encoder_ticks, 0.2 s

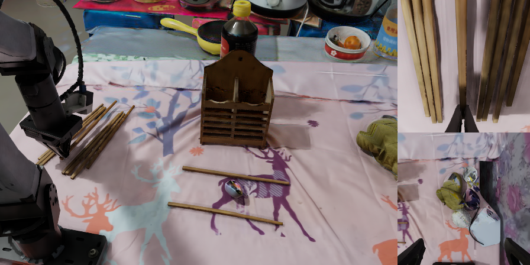R joints -12 78 98 -84 -6 -12, 278 -354 297, 43 0 -90, 1 -100 0, 93. L joints 18 81 40 -49 0 30, 195 371 24, 0 0 -100, -21 -98 0, 6. Camera -238 1 554, 71 14 -69, 19 -98 0
1906,2939,3159,1091,1985,1913,93,2247,2974,2507,1492,2049,2384,6

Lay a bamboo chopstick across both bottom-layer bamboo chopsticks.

1906,2939,3159,1091,1985,1913,93,2160,2874,2508,1392,2050,2278,0
